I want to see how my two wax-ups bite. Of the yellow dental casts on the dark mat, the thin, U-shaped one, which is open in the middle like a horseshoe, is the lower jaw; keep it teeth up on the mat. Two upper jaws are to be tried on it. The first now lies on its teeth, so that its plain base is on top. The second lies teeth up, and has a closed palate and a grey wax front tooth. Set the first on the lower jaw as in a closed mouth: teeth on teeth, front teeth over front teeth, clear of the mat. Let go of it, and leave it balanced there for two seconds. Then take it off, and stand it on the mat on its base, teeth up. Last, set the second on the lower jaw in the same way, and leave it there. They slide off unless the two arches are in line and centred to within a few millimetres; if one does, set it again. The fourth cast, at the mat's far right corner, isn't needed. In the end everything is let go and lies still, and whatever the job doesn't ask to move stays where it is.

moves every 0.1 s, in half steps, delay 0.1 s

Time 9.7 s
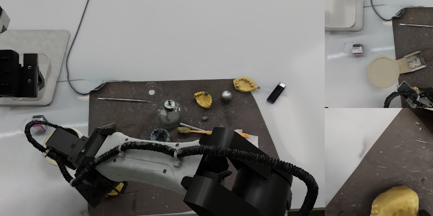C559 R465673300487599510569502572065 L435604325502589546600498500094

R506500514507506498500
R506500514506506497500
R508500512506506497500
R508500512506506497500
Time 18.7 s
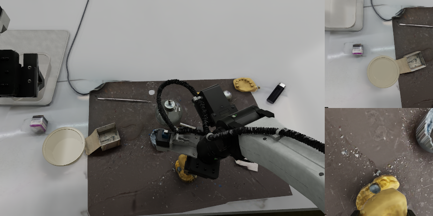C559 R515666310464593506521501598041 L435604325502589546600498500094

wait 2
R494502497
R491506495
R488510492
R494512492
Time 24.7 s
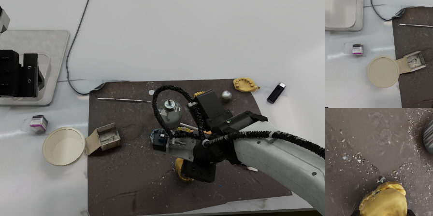C559 R513669309464593507521501598041 L435604325502589546600498500094

R500498500500500500495
R500468500500500500495 L510504504497496492500
R499438501499500501505 L519508506494494480500
R497410503 L526512510490490472500
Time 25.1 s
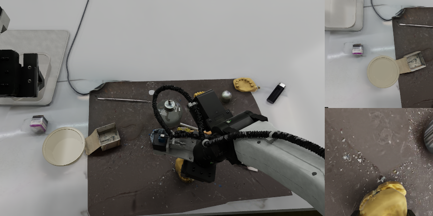C559 R514668308465594505521503598041 L435604326503589545600496501094

R496416507 L526510507492492476500
R493412505500504508500 L531506504490490472500
R493412502493506513500 L538504503490488466500
R489412503491508516500 L538504503489490465500
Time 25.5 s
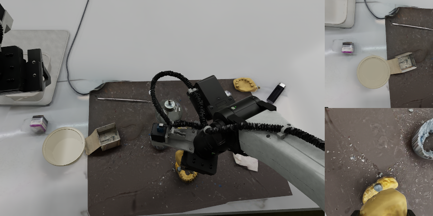C559 R513657310465593505522503598041 L438606328511590542599486506094

R479422511487512529500 L545508504486486460500
R475438509479518538500 L551510504481484455500
R468450511472522545500 L555510502480482451500
R460454517471522549500 L559510500477480449500
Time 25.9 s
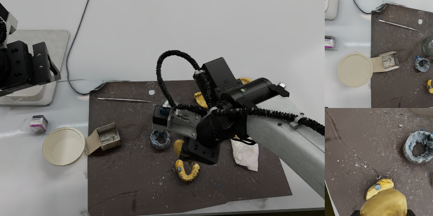C559 R511649313455589503529511595041 L443609330523590537594470515094

R454454520472522551500 L558508499474480449500
R452450526474522552500 L559510498471480449500
R450444530477522555500 L559512495470478447500
R449442537478524556500 L559510495468478449500
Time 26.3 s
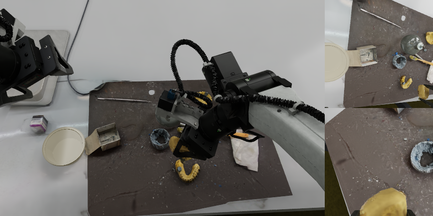C559 R508648313442582496536530588041 L448611331536587532585455526094

R448438542480524557500 L559512492465478449500
R449438543481524559500 L558520491461480448500
R451438544481524559500 L556524489458480448495
R452442543481524559500 L553522489458478448495
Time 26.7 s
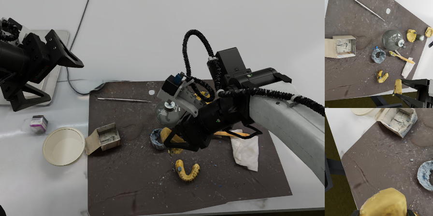C559 R503643317427568496540548578041 L455613332551582527571443540093

R455448537478522556500 L553516489457478449500
R459450536477522558500 L552514491458478451500
R461446540478522556500 L549514494457480452500
R462442541480522557500 L548514495457480452500
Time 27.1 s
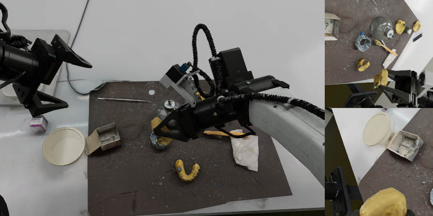C559 R497641322413549500538568563041 L461616332565573520552438559090

R463436543482522557500 L545514498457480452500
R463432543485520557500 L545512498457480452500
R462424541488518557500 L544510500457480452500
R462420541491518557500 L541508503456480454500
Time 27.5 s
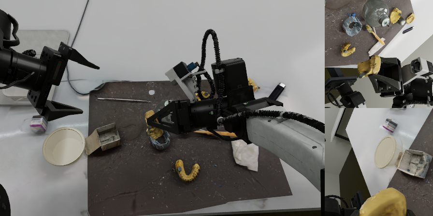C559 R493639327406532509532584544041 L466619332576563514534442574090

R470428530500510544500 L533504500467484465500
R471428522503508541500 L528502502469486466500
R477428522506508538500 L527500500470486467500
R478438518504510537500 L527502500469488469500
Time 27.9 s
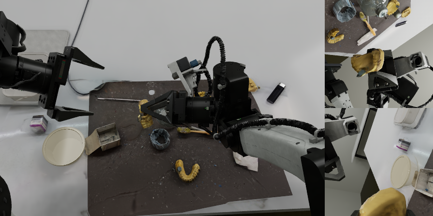C559 R490635331403518515522591535041 L468621332582556513523448583090

R485448516507508528500 L523504499475492474500
R488448516509510525500 L521502501476492475500
R489446517511510524500 L520502499476492475500
R488452516509512525500 L520502499472492474500
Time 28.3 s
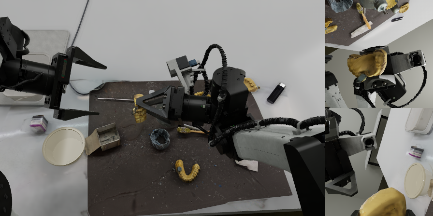C559 R487632333402507518512595528041 L470621333586550512514454588090

R488458516507514525500 L520504499472492474500
R491460513507512522500 L520504499474492476500
R496458510511510518500 L517500496479494481500
R500458508515508514500 L514498497485496484500
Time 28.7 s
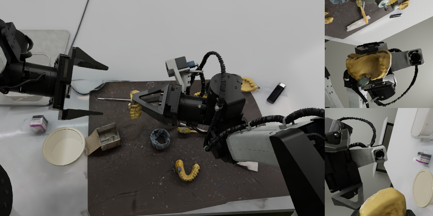C559 R485631334403502522507597523041 L471622333588545511509461591090

R502464504517506511500 L513496495487498485500
R501468501516504509500 L511498494488498486500
R501472501517502508500 L511498494487498488500
R500472500517502508500 L508500494488498489500
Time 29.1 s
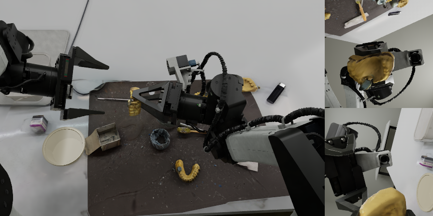C559 R485630335403500524506597523041 L472622333590543511507462592090

R500476500516502506500 L507498495491500492500
R500480500512502505500 L505498494493500496500
R500486500509502502500 L503498494
R500492500 L501498493
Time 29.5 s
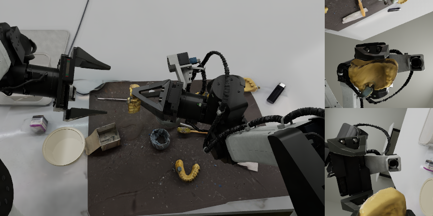C559 R485627335403497524504596528041 L473622334591540510505464593090

L500498494
L498498496
hold
hold
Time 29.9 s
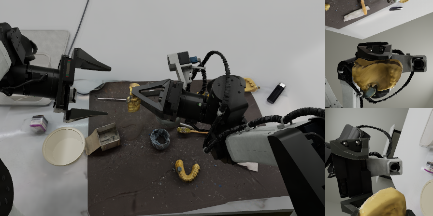C559 R485627335403496525503596529041 L473622333591540509505466594090

hold
hold
hold
L517514502
L531526502504502504500
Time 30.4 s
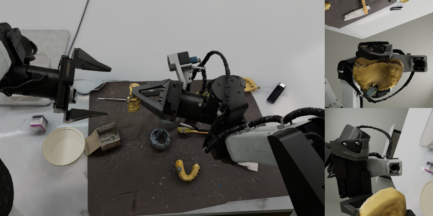C559 R485627335403496525503596529041 L473622333591540509505467594090

L540534504506502505500
L531520507512500505500
L523506513517498505500
L519498515520496505500
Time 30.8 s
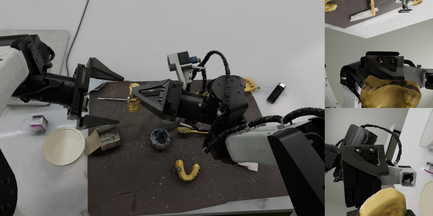C559 R485627335403496525504595530041 L479629331591540505507472596090

L520498513517498505500
L520498513517498505500
L516498515516498504500
L515498514516498504500
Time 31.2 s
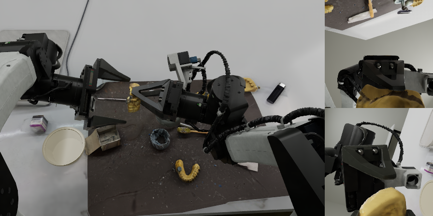C559 R485627335403496525504595530041 L483630332591541505507472596090

L515496514517498505500
L513494512517498505500
L507492510517498505500
L502490510517498505500
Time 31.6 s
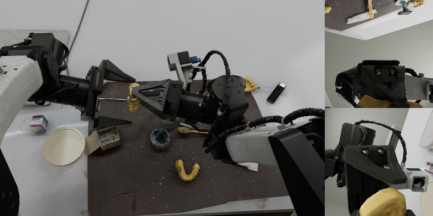C559 R485627335403496525504595530041 L485631332591541505507472596090

L499490510517498505500
L499490507517500505500
L499490507517500505500
L500492506516500504500
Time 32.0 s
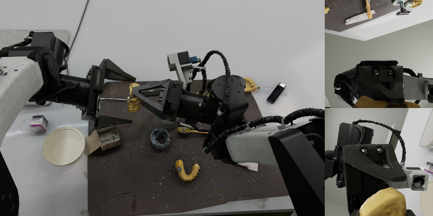C559 R485627335403496525504596529041 L485630333591541507506470595090

L500496506511500502500
L502500504506500503500
hold
hold
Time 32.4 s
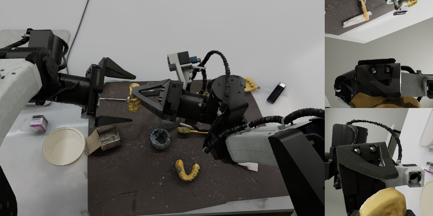C559 R485627335403496525504596529041 L485630333590542509507466594090

hold
hold
L499500499499500499495
L499500499499500499495
L499500499499500499490
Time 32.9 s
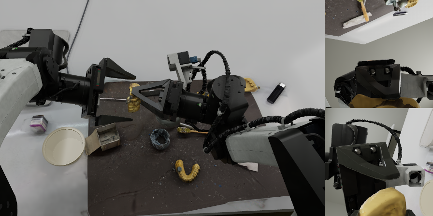C559 R485627335403496525504596529041 L485630333590542509507465594086

L500500500499500499490
L500500500499500499490
L500500500500500500490
L499500501501500499490
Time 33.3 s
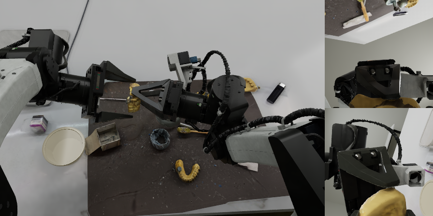C559 R485627335403496525504596529041 L485630333590542509507465594071

L500500500501500499490
L500500500500500500490
L501500499499500499490
L501500499499500499495
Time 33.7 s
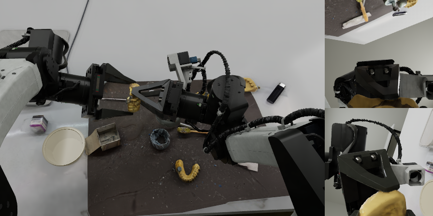C559 R485627335403496525504596529041 L485630334590542509507465593064

L500500500499500499495
L500500500499500499495
L500500500499500499505
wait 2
R501500501500500500525
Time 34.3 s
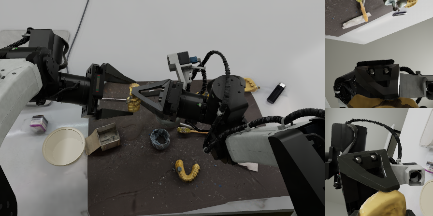C559 R485627335403496525504596529041 L485630334590542509507465593064

R501500501500500500525
R501500501500500500516
hold
hold
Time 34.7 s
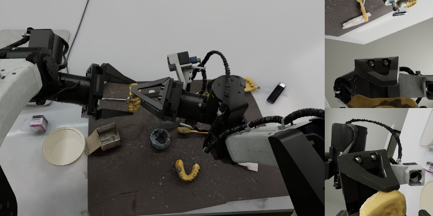C559 R485627335403496525504596529065 L485630333590542509507465593064

hold
R530502495
R559506489499500499500
R583508481497500497500
R566504482
R552510485490500491500 L474506511505508510500
R548522492479504481500 L449512523511516521500
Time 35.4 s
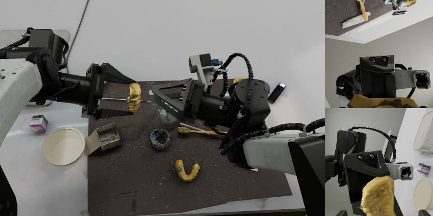C559 R497627335405497530506596528065 L485630333590542508508465594064

R544534502469512472506 L447518530517524532500
R540550515460518466506 L456524524523530540500
R528562523455520464506 L472528507522534544500
R528562531453524462500 L478532507519536547500
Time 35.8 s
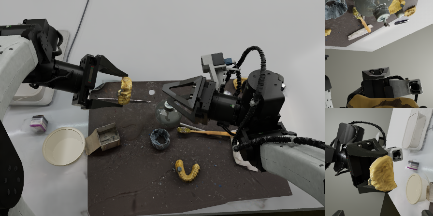C559 R502627335407510535518596520071 L479632340586551505519460590064

R532560533455526461505 L479536508520536549500
R535556533457528461500 L481538509519538550500
R537552531457528461505 L478538512519536550500
R537550528457528461500 L475536515519536550500
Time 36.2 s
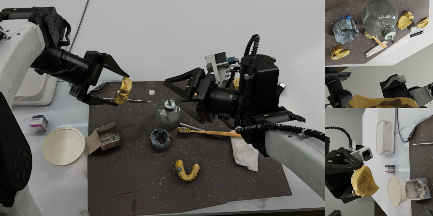C559 R506633341417535543537593496078 L478636343573568497543457579064

R536550525457528461500 L472536515520536552500
R536554525457528461500 L471536517520536552500
R535562524455526461506 L470536518520536552500
R531566520453526459506 L468536522520536552500
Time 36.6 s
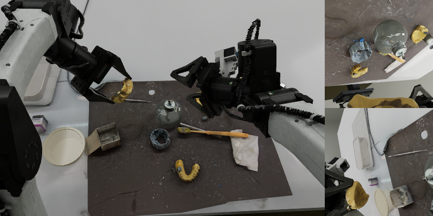C559 R512636346431555548550583476082 L477640345558581494563460567064

R532562519453526459506 L467536524522536553500
R532560516453526459500 L466534525522536553500
R535558516453528462505 L464532527522536553500
R536560514450530462500 L463530534525536553500
